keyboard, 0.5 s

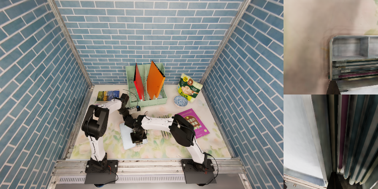R -24 862 263, -13 96 -26, 94 20 27, 0. L -74 845 440, 39 92 -5, 31 -18 -94, 0. Camera 885, 1 77 64, 100 -1 0

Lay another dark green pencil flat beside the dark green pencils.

R> r1 z15
